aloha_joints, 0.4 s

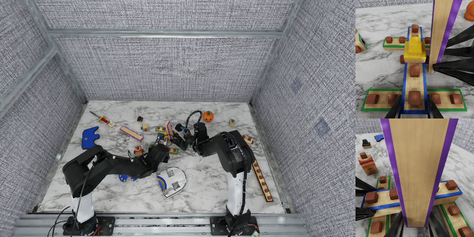R joints 19 118 53 37 -43 -22, 411 -41 53, 38 86 -35, 92 -40 3, 31. L joints -50 109 49 21 -31 -23, 355 15 44, 82 -18 -54, -21 -98 0, 31. Camera -128 -60 869, 64 -1 -77, 0 -100 1
[-0.867, 1.899, 0.852, 0.375, -0.546, -0.395, 0.34, 0.331, 2.056, 0.921, 0.649, -0.758, -0.385, 0.33]

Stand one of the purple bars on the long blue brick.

[-0.869, 1.915, 0.849, 0.349, -0.510, -0.384, 0.00, 0.323, 2.112, 0.983, 0.639, -0.769, -0.389, 0.00]
